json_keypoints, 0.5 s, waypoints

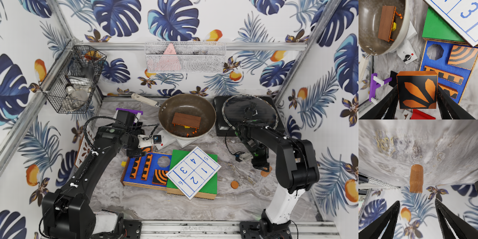R 265 -355 97, -22 -62 -75, 96 -26 -6, 67. L 303 203 185, 37 -32 -87, -93 -11 -35, 64. Camera -122 54 902, 62 0 -78, 0 -100 1
{"right": {"points": [290.6, -280.7, 187.5, 222.5, -343.5, 99.6, 306.6, -366.5, 94.3]}, "left": {"points": [258.5, 242.0, 289.5, 264.0, 198.4, 170.3, 341.8, 207.6, 199.9]}}

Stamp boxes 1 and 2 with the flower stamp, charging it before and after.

{"right": {"points": [290.9, -261.5, 236.7, 230.1, -281.3, 126.0, 305.4, -327.3, 128.0]}, "left": {"points": [231.6, 227.7, 301.3, 286.1, 159.4, 216.4, 318.8, 165.9, 242.8]}}
